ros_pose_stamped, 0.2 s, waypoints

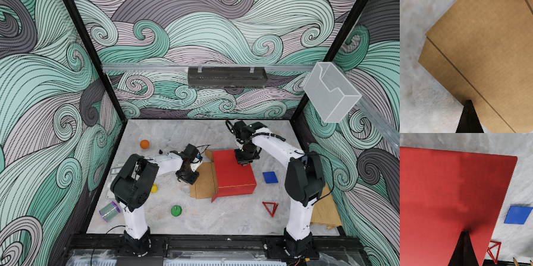R 337 -140 118, 1 0 -100, 17 -99 0, 0. L 302 122 18, 16 -12 -98, -56 -83 0, 0. Camera -122 68 884, 65 1 -76, 1 -100 0
right_pose: {position: {x: 0.3368, y: -0.1400, z: 0.1181}, orientation: {x: -0.996, y: -0.085, z: -0.007, w: 0.001}}
right_gripper: {position: 0.0000}
left_pose: {position: {x: 0.3018, y: 0.1219, z: 0.0182}, orientation: {x: 0.952, y: -0.289, z: 0.096, w: 0.032}}
left_gripper: {position: 0.0000}

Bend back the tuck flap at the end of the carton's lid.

right_pose: {position: {x: 0.3333, y: -0.1423, z: 0.1394}, orientation: {x: -0.996, y: -0.081, z: -0.032, w: 0.010}}
left_pose: {position: {x: 0.3022, y: 0.1219, z: 0.0379}, orientation: {x: 0.950, y: -0.289, z: 0.114, w: 0.037}}
